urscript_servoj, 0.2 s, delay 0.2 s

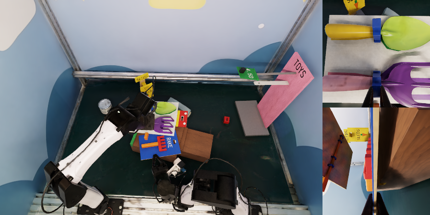R joints 81 119 38 74 61 96, 205 68 95, 94 34 -7, -7 -2 -100, 4. L joints -35 87 90 -63 -9 -30, 310 107 246, 49 -17 -85, -10 -99 13, 12. Camera -100 17 963, 56 4 -83, 4 -100 -1
servoj([1.4168, 2.0770, 0.6706, 1.2917, 1.0660, 1.6694]) # right
rq_move(246) # right
servoj([-0.6159, 1.5149, 1.5781, -1.0938, -0.1511, -0.5272]) # left
rq_move(225) # left

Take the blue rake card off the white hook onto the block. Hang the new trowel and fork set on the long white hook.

servoj([1.4192, 2.0840, 0.6695, 1.3034, 1.0680, 1.6728]) # right
rq_move(136) # right
servoj([-0.7524, 1.4932, 1.4325, -0.7296, -0.2164, -0.8574]) # left
rq_move(255) # left
